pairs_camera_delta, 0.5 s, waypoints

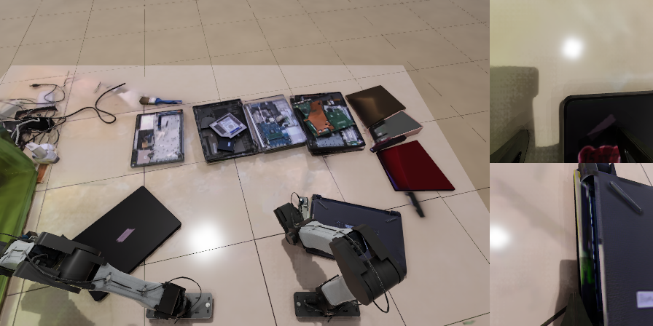R 231 238 973, 41 7 91, 91 2 -41, 0. L -621 320 898, -6 23 97, 63 -75 21, 85. Camera 948, 0 -57 -82

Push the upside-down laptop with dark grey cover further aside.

R: position x=+61 y=+28 z=-16 rotation rx=-2.9 ry=+1.2 rz=-3.1 | L: position x=+7 y=-15 z=+4 rotation rx=+2.2 ry=-0.1 rz=+2.1 grip=+1
